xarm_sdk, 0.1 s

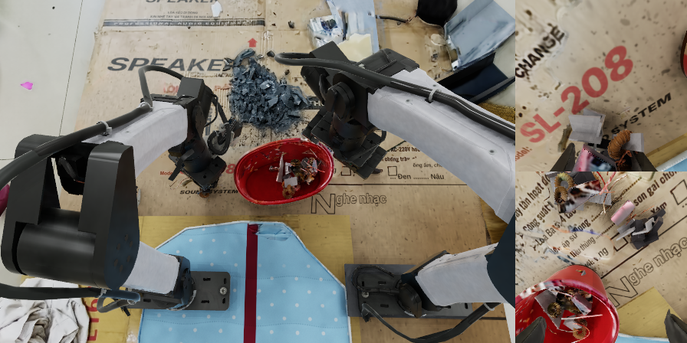R 248 -86 125, 7 -6 -100, -63 -77 0, 90. L 231 183 40, -5 -3 -100, -64 -77 5, 39. Camera -10 34 716, 35 5 -94, 2 -100 -5
right.set_servo_cartesian([247.6, -86.0, 125.3, -180.0, -5.1, -39.4])
right.set_gripper_position(835)
left.set_servo_cartesian([230.5, 183.2, 39.7, 177.0, 1.0, -39.9])
left.set_gripper_position(361)

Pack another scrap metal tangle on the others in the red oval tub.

right.set_servo_cartesian([254.5, -139.4, 137.5, -180.4, -7.4, -10.2])
right.set_gripper_position(836)
left.set_servo_cartesian([252.5, 179.1, 119.4, 179.8, -3.6, -40.0])
left.set_gripper_position(0)
